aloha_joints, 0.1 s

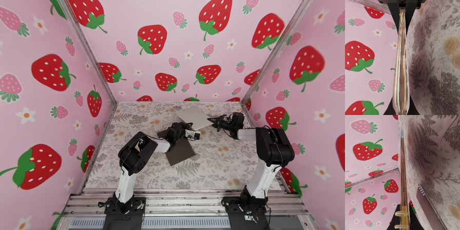R joints -3 115 58 32 -53 83, 479 -197 102, 59 77 -26, -36 -5 -93, 8. L joints -39 120 61 46 6 75, 429 -62 113, 69 -69 -22, -35 -4 -94, 9. Camera -51 64 799, 64 0 -77, -1 -100 0
[-0.672, 2.096, 1.073, 0.796, 0.104, 1.311, 0.09, -0.050, 2.009, 1.004, 0.553, -0.925, 1.449, 0.09]

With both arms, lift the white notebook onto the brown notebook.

[-0.799, 1.927, 0.852, 0.884, -0.237, 1.332, 0.03, 0.001, 1.982, 1.028, 0.537, -1.102, 1.371, 0.00]
